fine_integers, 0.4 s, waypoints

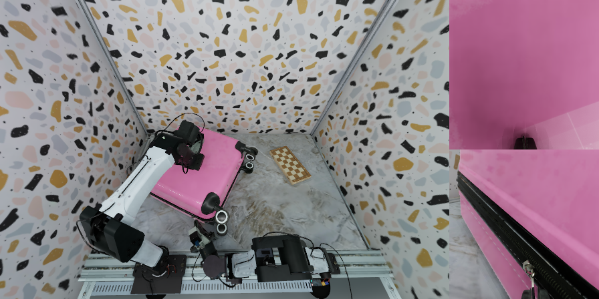R 133 165 95, 88 47 -2, 47 -85 23, 5. L 340 174 234, 37 -14 -92, -35 -94 0, 0. Camera -58 62 802, 64 -2 -77, -1 -100 1
13334,16502,9538,-19870,-7551,-20570,528,33959,17424,23428,29632,-5420,6116,0

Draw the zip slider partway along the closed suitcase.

15014,20797,9164,-19550,-8175,-21272,0,33477,17330,22052,29846,-5600,5287,0
